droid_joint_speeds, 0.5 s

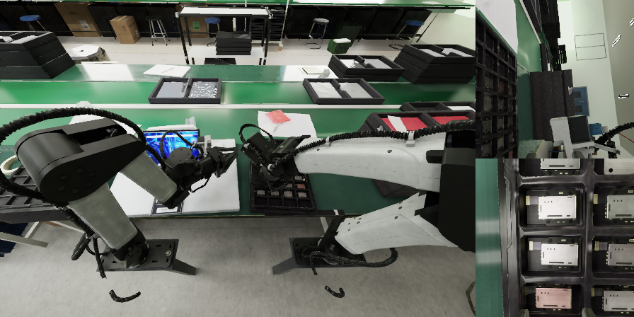R joints 47 83 46 -37 14 50, 223 -102 51, 35 3 -94, -7 -100 -6, 33. L joints -37 102 18 82 18 -84, 281 -2 133, 56 -83 -2, -7 -7 100, 22. Camera -77 -1 558, 62 -2 -79, -2 -100 1

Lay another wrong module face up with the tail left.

[-0.59, -0.37, -0.12, -0.38, -0.37, -0.57, 0.66, 0.00, 0.00, 0.00, 0.00, 0.00, 0.00, 0.76]
